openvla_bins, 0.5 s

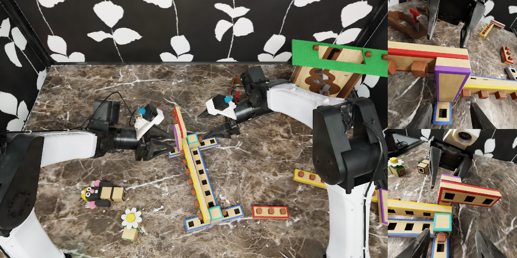R 32 -9 725, -91 34 23, -22 -88 43, 57. L -78 37 722, 90 9 42, 25 68 -69, 48. Camera 712, -1 -53 -85

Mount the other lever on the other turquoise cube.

182 150 122 138 175 127 159 123 128 126 127 129 129 137
